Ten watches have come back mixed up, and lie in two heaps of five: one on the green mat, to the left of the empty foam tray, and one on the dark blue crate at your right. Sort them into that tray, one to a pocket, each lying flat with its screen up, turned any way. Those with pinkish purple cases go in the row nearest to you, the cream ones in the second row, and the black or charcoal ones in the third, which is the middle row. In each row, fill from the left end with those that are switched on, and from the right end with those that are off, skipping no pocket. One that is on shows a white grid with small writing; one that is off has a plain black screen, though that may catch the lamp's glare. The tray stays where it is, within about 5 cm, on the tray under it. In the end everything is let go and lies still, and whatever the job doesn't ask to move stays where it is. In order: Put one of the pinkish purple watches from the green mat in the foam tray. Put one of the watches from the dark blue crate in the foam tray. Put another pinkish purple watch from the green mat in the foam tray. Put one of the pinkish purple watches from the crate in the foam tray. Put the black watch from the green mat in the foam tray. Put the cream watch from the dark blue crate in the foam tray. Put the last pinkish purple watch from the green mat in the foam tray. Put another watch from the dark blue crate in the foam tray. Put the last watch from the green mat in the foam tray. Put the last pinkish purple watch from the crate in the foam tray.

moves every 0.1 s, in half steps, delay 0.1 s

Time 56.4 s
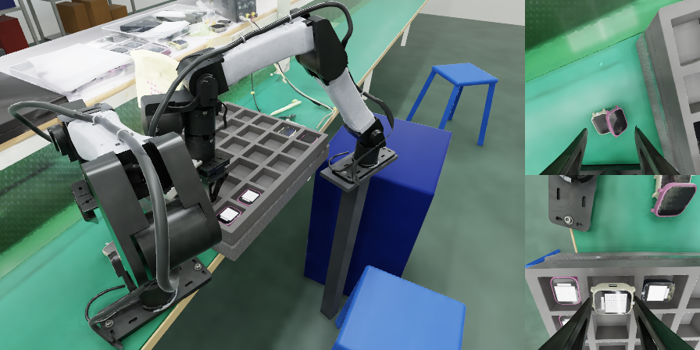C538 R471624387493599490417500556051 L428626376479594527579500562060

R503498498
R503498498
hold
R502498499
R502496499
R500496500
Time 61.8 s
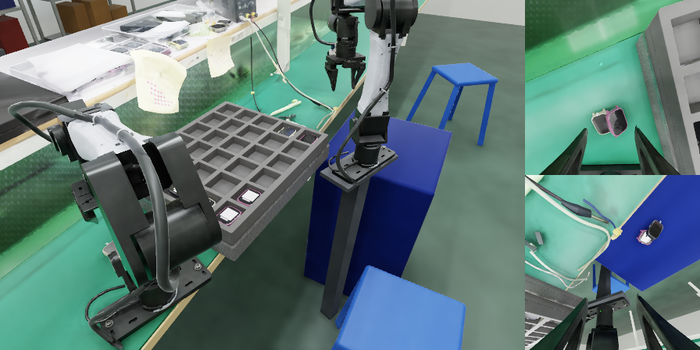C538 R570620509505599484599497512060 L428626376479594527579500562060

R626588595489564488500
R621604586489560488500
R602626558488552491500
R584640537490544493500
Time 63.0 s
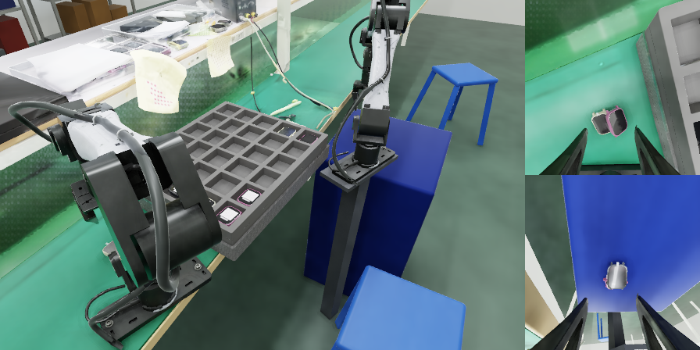C538 R593650530501598481594493468060 L428626376479594527579500562060

R513536470486504498500
R513536470486504498500
R511532474489502498500
R508518484493500498500
R504506495
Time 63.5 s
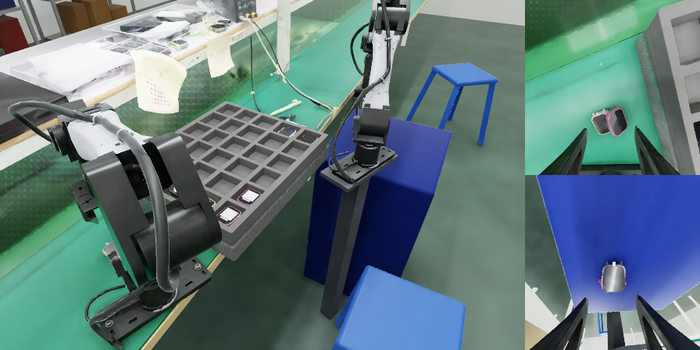C538 R595654526501597476594491467060 L428626376479594527579500562060

hold
hold
hold
hold
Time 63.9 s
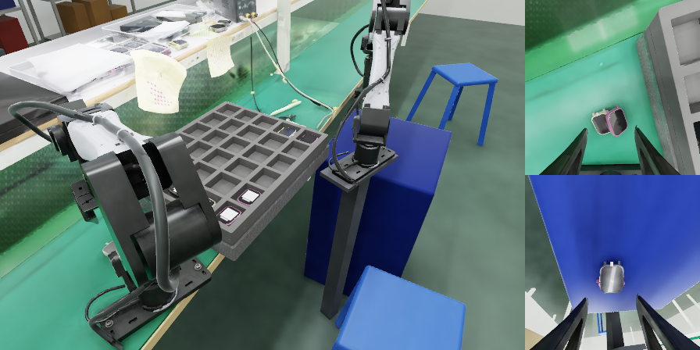C538 R595655526502597476594490467060 L428626376479594527579500562060

L508504497494494499505
L516508495486486498505
L524522489469464499500
L522534483455442504500
L506538485460436513500
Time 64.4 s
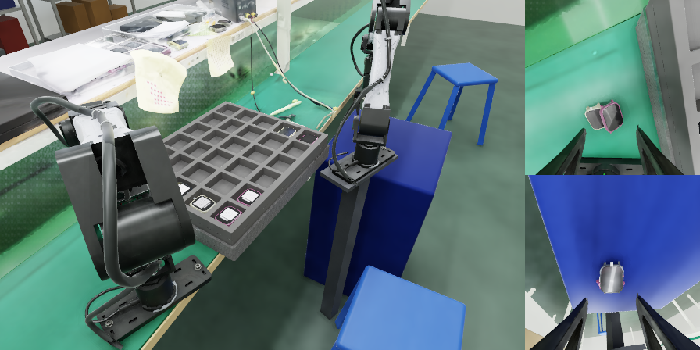C538 R595655526502597476594490467060 L434631375483598508575508565064

L491536492473436523500
L483528498490454523500
L483528498498470517500
L487524493498484511500
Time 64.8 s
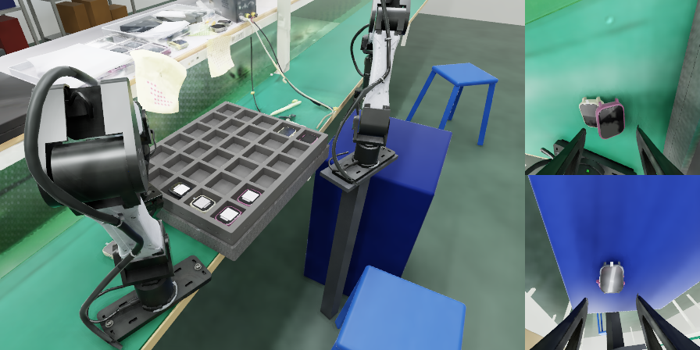C538 R595655526502597476594490467060 L434637374477597491559521578064

L492520489498492507500
L491514492498496507500
L492510493496496505500
L492504493496496505500
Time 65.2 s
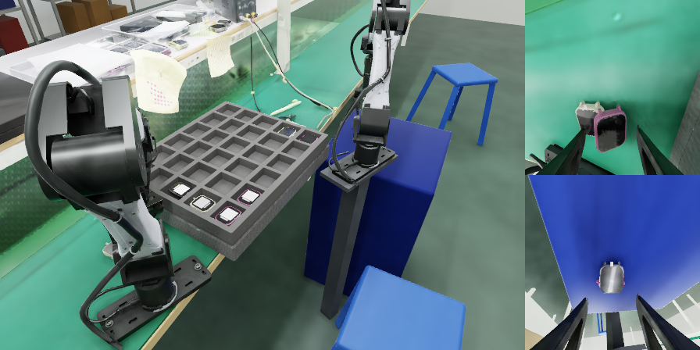C538 R595655526502597476594490467060 L434641374475596490555523580064

L495502494
L495500494
L494500495
L495500494
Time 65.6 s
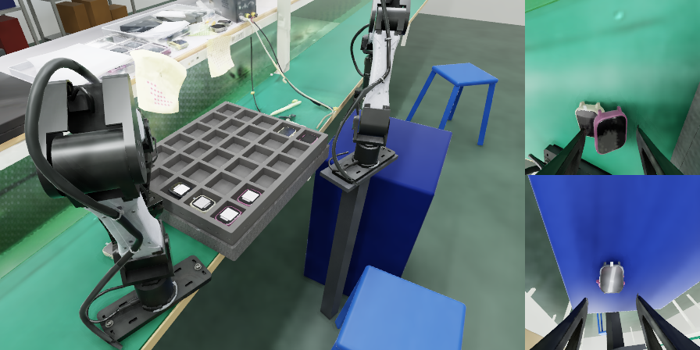C538 R595655526502597476594490467060 L433641374475596490554523581064

L496500495
L498500497
hold
hold
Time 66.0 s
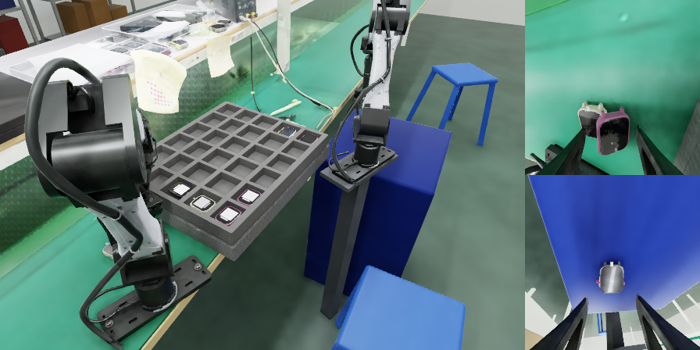C538 R595655526502597476594490467060 L433641373473596489553524581064

hold
hold
L502502499499502498471
L502502499499502498471
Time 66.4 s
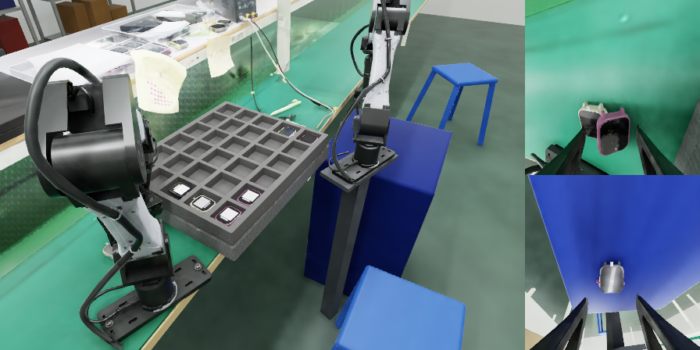C538 R595655526502597476594490467060 L433641373473596489553525581057

L500500500502502499486
L500500500502502499493
L500500500502500499493
L500498503502500499493
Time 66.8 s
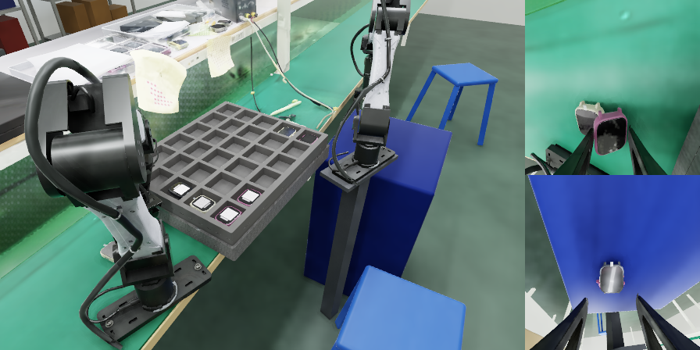C538 R595655526502597476594490467060 L433641373473596488553525581043

L501498502
hold
L502488506502502499490
L505476506
L508448514504508499490
L512420529507512500490
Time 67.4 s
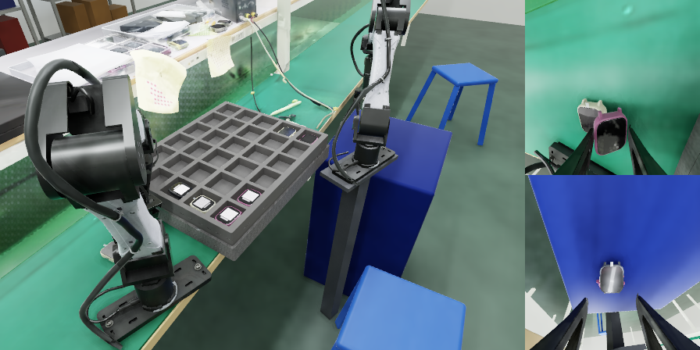C538 R595655526502597476594490467060 L433640371473595486554527580043

L528384549514524499490
L545364559515536496490
L572364568518546494490
L590374575520552490490
